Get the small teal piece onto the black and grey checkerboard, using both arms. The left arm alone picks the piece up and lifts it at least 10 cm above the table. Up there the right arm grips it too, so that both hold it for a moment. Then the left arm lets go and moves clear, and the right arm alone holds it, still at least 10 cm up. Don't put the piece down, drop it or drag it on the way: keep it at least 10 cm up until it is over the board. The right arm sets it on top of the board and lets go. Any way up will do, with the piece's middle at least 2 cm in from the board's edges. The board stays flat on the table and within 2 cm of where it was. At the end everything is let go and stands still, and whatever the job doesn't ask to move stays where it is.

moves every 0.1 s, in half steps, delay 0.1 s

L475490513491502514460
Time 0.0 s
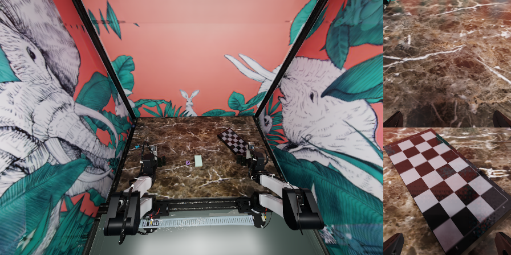C551 R595710361503558581600499498096 L441709357493555583600504505096

L453480526481504527460
L426470543462514544477
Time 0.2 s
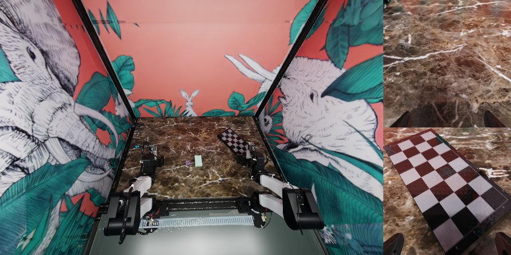C551 R595710361503558581600499498096 L439709358492557582600507505068

L416468550447526556500
L416486538429542557500
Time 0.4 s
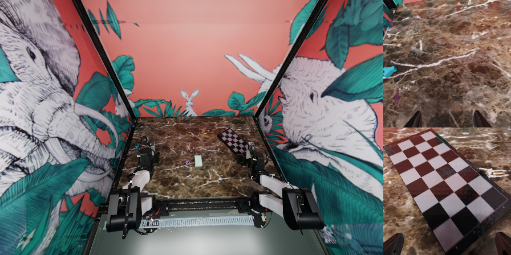C551 R595710361503558581600499498096 L432704363486560579598517504056

L423510523416552554500
L430526509408564544500
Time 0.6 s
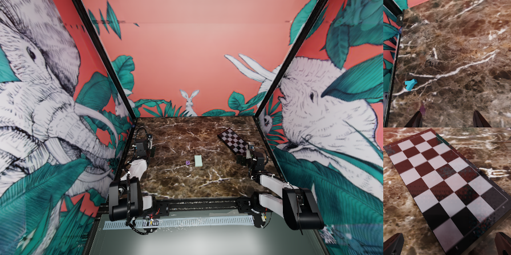C551 R595710361503558581600499498096 L424700370482568571595532494056

L436532501404570536500
L438534497405578526500
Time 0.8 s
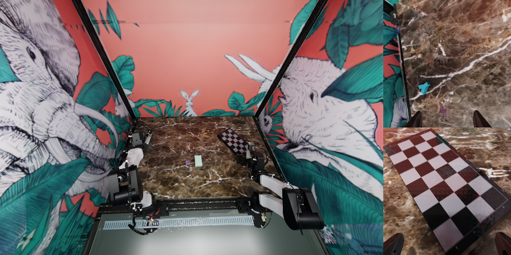C551 R595710361503558581600499498096 L417700374481579558588539475056

L442534493407582516500
L440538491412586504500
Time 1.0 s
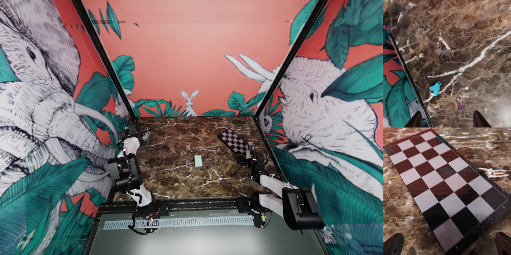C551 R595710361503558581600499498096 L411701379483588544579539453055

L442542487414588496500
L451546482426580489500
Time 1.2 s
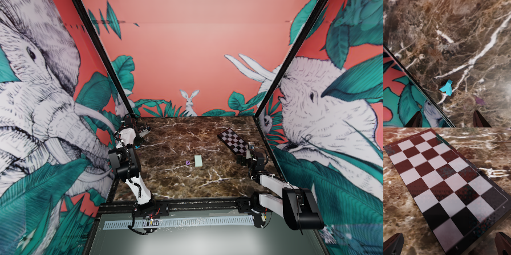C551 R595710361503558581600499498096 L403703383486594530567531433055

L465548474437574483500
L482544463447560482500
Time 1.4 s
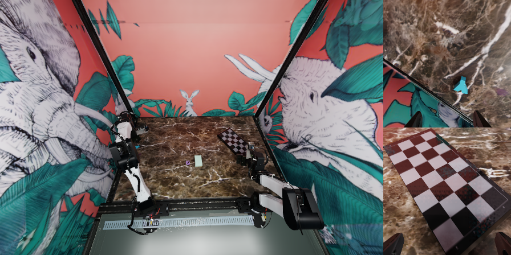C551 R595710361503558581600499498096 L396706387489598519554522419055

L490540466457548480500
L504526462469532483500
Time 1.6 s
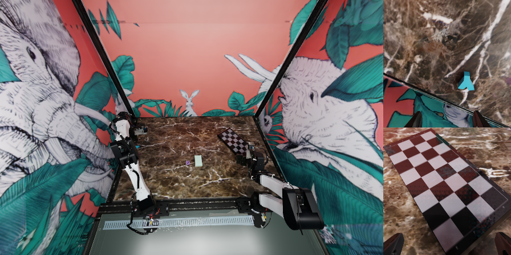C551 R595710361503558581600499498096 L393710388492599510542512410055

L514516461477520485500
L520506461483510485500
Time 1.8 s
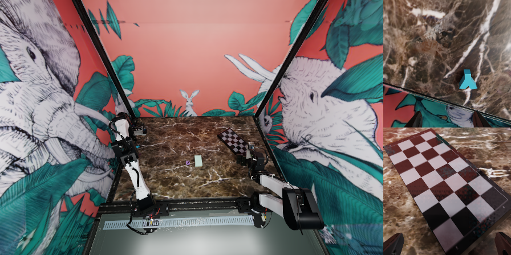C551 R595710361503558581600499498096 L392712387494600505536507407055

L517502471487506487500
L515502475488504489500
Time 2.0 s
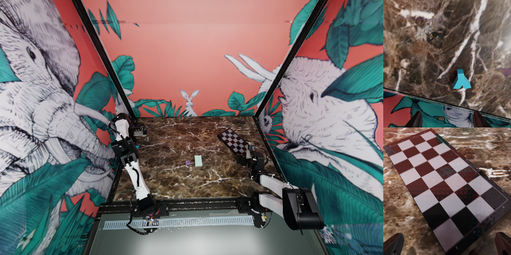C551 R595710361503558581600499498096 L392712386496600503534504406055

L513502479490502490500
L511506480490500490500
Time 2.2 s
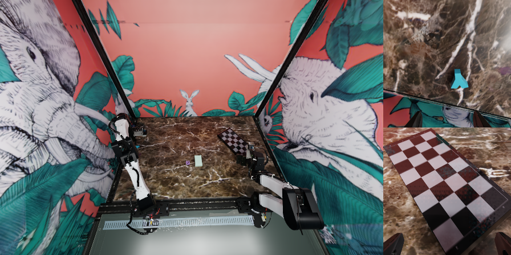C551 R595710361503558581600499498096 L393711385497600502533503406055

L507506484492500492500
L504508490494500496500
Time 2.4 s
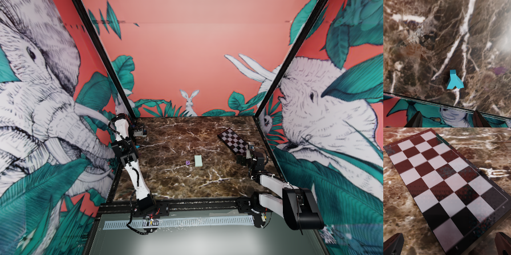C551 R595710361503558581600499498096 L393712384499600500533501405055

L504504494
hold
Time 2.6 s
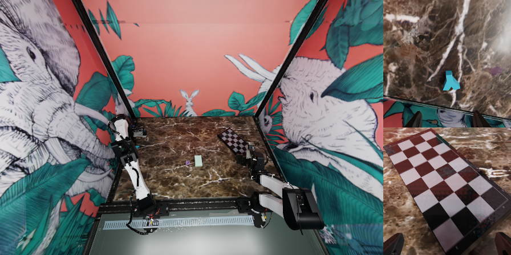C551 R595710361503558581600499498096 L393712383500600499533499405055

hold
hold
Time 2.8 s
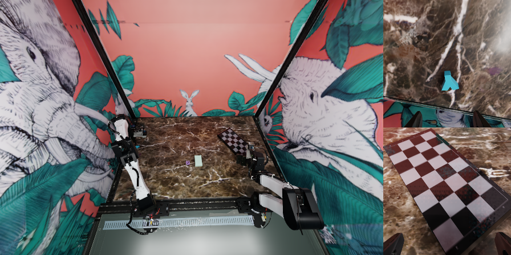C551 R595710361503558581600499498096 L394712383501600498533498405055

hold
L502518498
L504536494
L504550494
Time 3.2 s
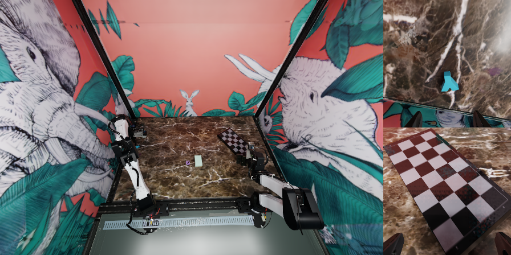C551 R595710361503558581600499498096 L394714382501600497533497406055

L498540504508500504500
L491522518514500507500
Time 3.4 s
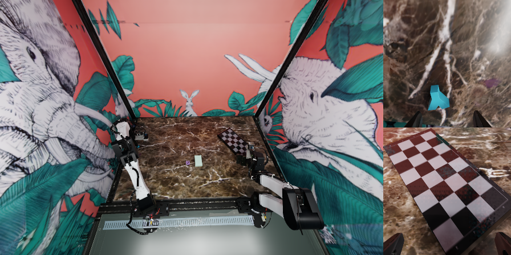C551 R595710361503558581600499498096 L395721379503600493532492406055

L491512520514500507500
L489500522514500507500
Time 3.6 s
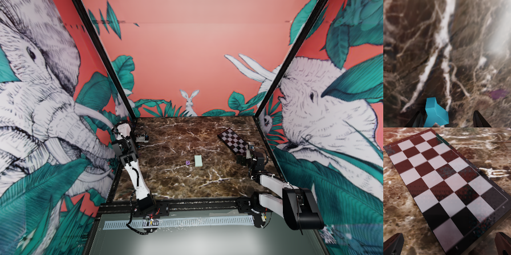C551 R595710361503558581600499498096 L395725379503600493532492406055

L491498518512500507500
L493496514510500504500
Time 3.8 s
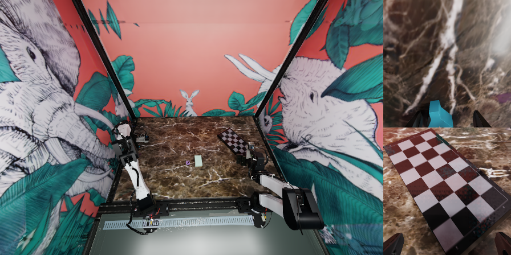C551 R595710361503558581600499498096 L395726380503600494533494406055

L493496512510500504500
L493496512510500504500
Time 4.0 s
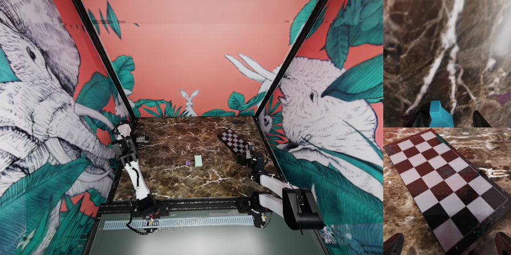C551 R595710361503558581600499498096 L395726380502600495533494406055

L493496514510500504500
L493496512508500504500
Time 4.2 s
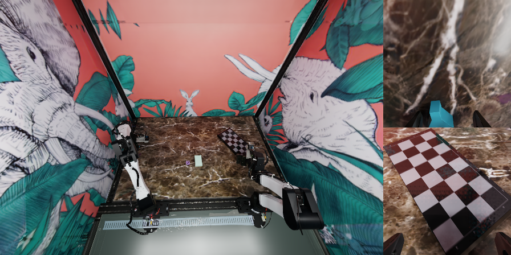C551 R595710361503558581600499498096 L395726380502600495533495406055

L493496512508500504500
L495496512506500504500
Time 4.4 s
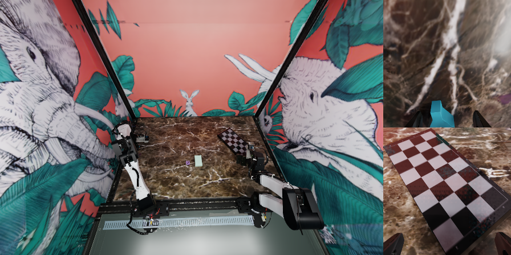C551 R595710361503558581600499498096 L395726380502600496533496406055

L496496508
L498494506
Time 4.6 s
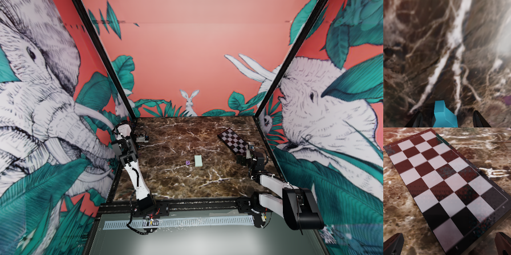C551 R595710361503558581600499498096 L394726381501600498533498405055

L500494498
L502494496
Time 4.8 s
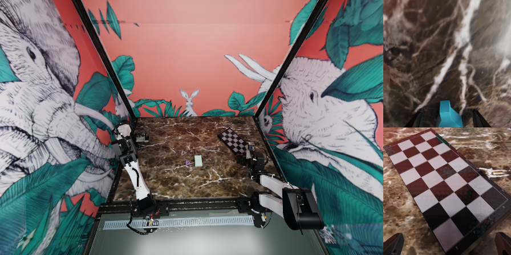C551 R595710361503558581600499498096 L394726382500600499533499405055

L502494496
L502494496
L500494496
L500494496
L500494496
L500494496
L500494496
L500494496
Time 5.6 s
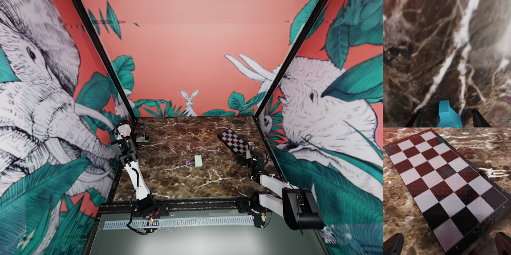C551 R595710361503558581600499498096 L394726382500600498533498405055

L500494498
L498496502
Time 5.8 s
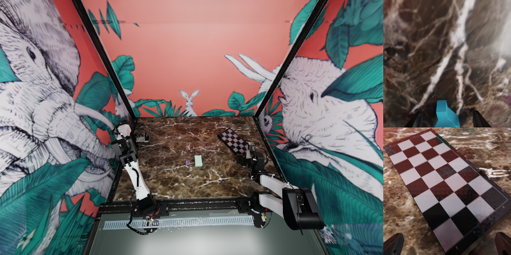C551 R595710361503558581600499498096 L394726381501600498533498405055

L498496504
L498496504
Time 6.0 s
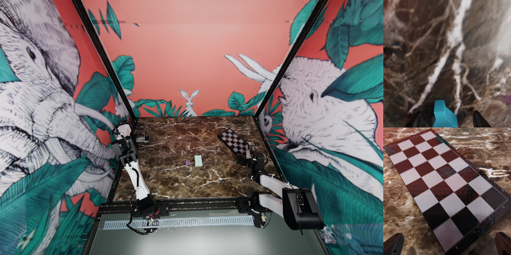C551 R595710361503558581600499498096 L394726381501600497533497406055

L498496506
L498496506504500500460
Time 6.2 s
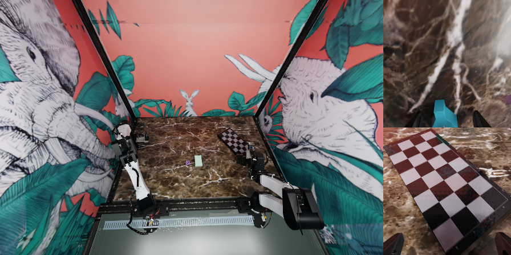C551 R595710361503558581600499498096 L394726381501600497533497406055

L498498504504500500460
L498500504502500500463
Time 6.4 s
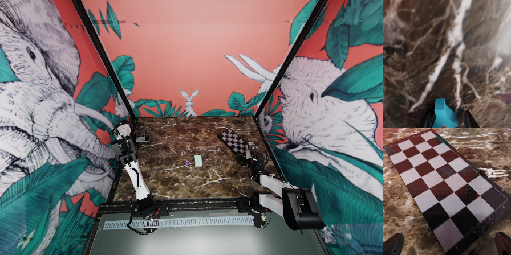C551 R595710361503558581600499498096 L394725381500600497533497405031

L500500504502500500475
L502504502502500498476
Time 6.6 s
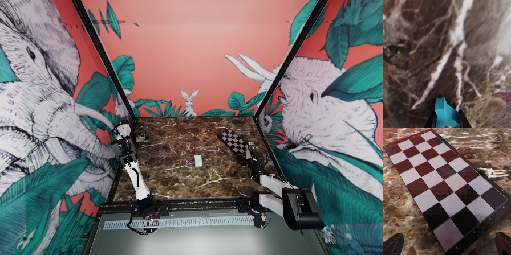C551 R595710361503558581600499498096 L394725381500600498533498405025

L500504502502500500476
R494484502508498504500 L502504502
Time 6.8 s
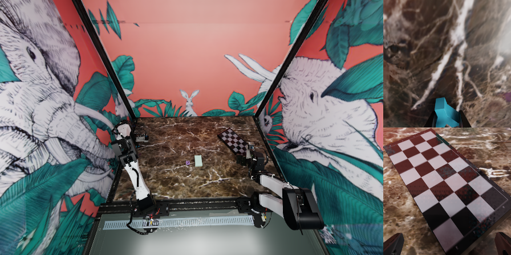C551 R595710361503558581600499498096 L394725382500600498533499405025

R486470501514496507500
R472454505521494521500
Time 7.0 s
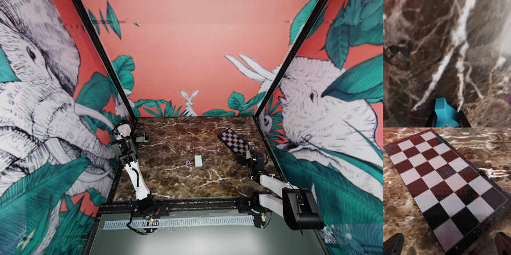C551 R595710361502557582600499498096 L394725382500600499533499405025

R460442508527492533500
R441440511526488547500 L506478498502502500490
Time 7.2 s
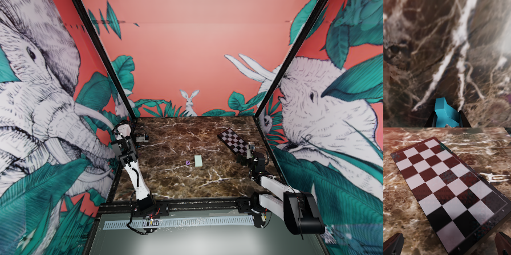C551 R594707361500554584600502499096 L394725382500600499533499405025

R427440515524484557500 L510458498506502502490
R419440516519480565500 L536426500516500503490
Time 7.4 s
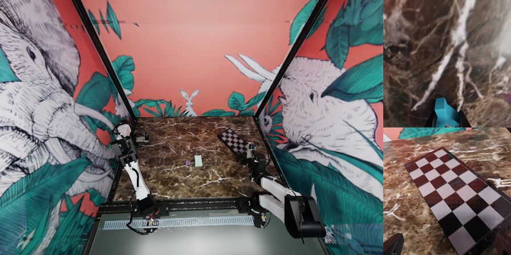C551 R590703362493549587599513502096 L394724381499600499533500405025

R417442518515478569500 L558404499524498501490
R417446518507476570500 L598400502540492494490
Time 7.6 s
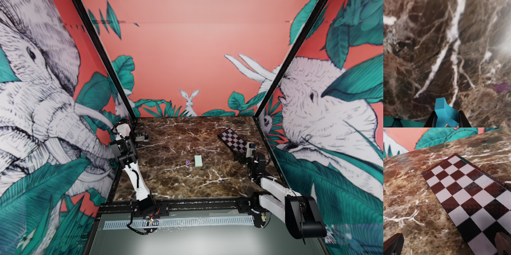C551 R585700363482544588596527506096 L396719380498600503533503405025

R415446520503474572500 L626406514557482486490
R415438522501472572500 L643426516567476473490
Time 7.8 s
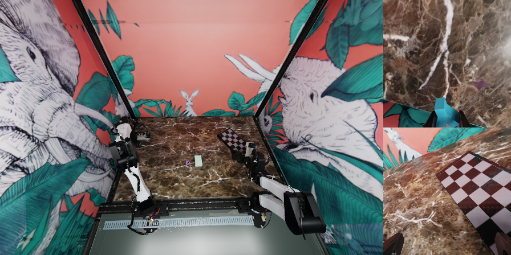C551 R580700363471542586590542510096 L404710378499599512533511406025

R415430526501470570500 L647436528574472463490
R415430524497468568500 L648444541578472449490
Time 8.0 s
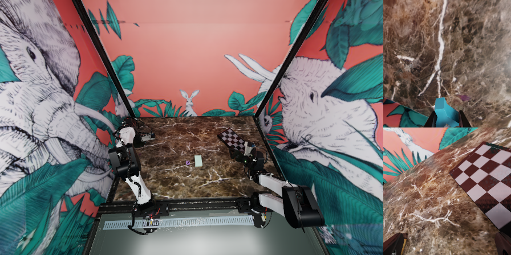C551 R574699365460539583581557512096 L416704375503596526538523410025

R415432522493466568500 L650444547579474439490
R415436520489464566500 L656444549575482427490
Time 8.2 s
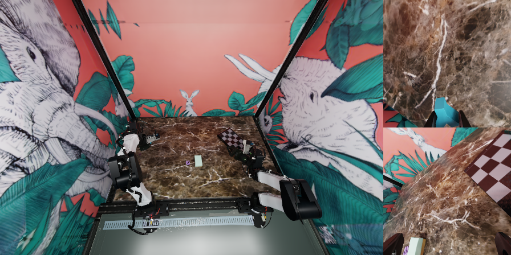C551 R569697366450534579570569515096 L428701373512590541546532417025

R415440516485462563500 L660436551572490419490
R413442514483460559500 L664434549562502413490
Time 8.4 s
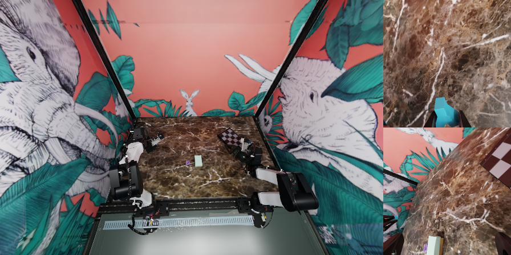C551 R563695368439530573558580515096 L441700373523580555555536425025

R413442512482458555500 L668430543552512408490
R413444512480454553500 L671426538540524408490
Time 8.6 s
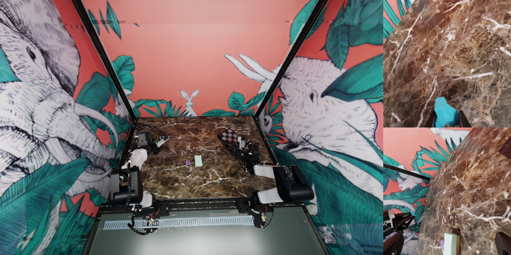C551 R557693369429526566545588513096 L453698374538567564562533429025

R413448510480452549500 L673426530532532407490
R416454508480452545500 L673432522520544413490
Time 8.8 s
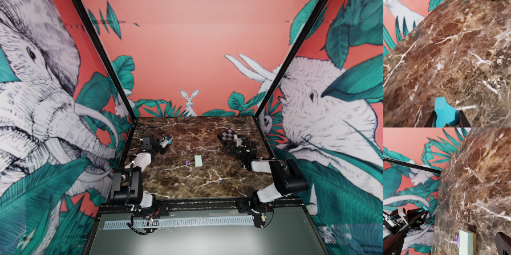C551 R551691371421521557532594511096 L467695375554551566565525428025

R416456504480450539500 L674446512510552418490
R422458501483452533500 L666450503507556430490
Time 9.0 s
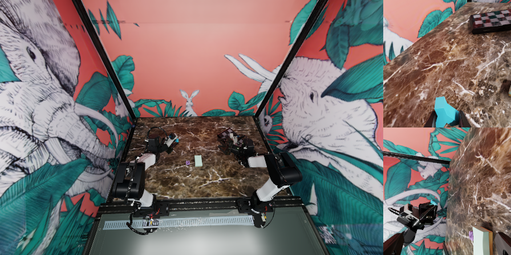C551 R543690373411514544518598505096 L483693376574534558559510420025

R426460501485454529500 L660450499507558438490
R434468497489458524500 L640446504510554450490
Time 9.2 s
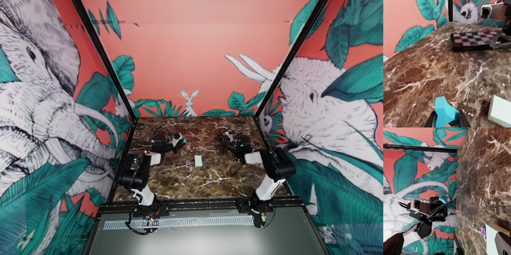C551 R539688374407510536512599503096 L493693375583525549550501414025

R438474497491462518500 L624446505514548459490
R448478496495468514500 L596456502513538469490
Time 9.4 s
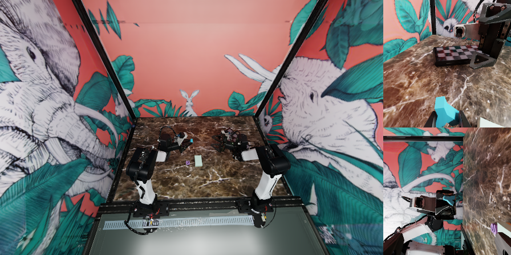C551 R534687374404507527507600499096 L504691375592515537538496408025

R456478496497472512500 L576470499513530477490
R472484497500482508500 L546482500509518484490
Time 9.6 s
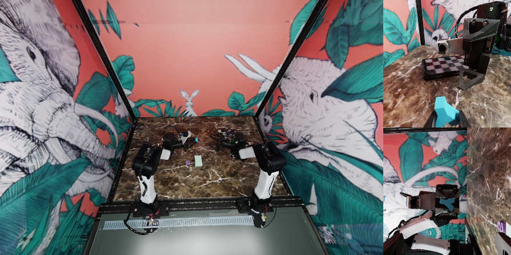C551 R530686374402504519504600497096 L512688375596507528528496404025

R484488497502488504500 L524490505508510490490
R492488498504494502500 L510496506506504494490
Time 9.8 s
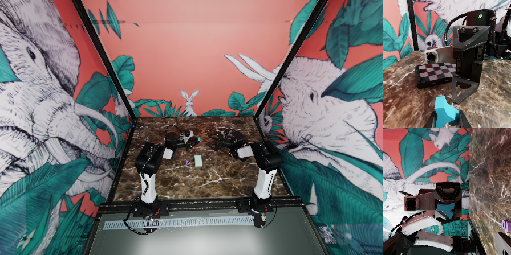C551 R528686374401503515502600496096 L515686374597504523523496403025

R494488500504496502500 L508500510504502496490
R494490500504496502500 L508504510
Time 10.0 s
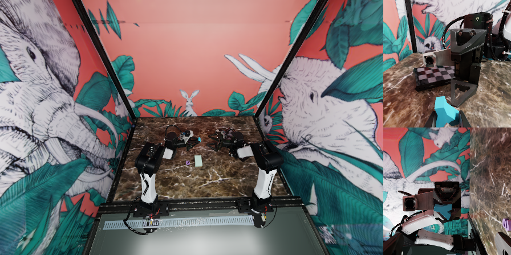C551 R528686374401503515502600496096 L515686374597503522522497403025

R494488500504496502500 L507506512
R494490500506496502500 L506506508
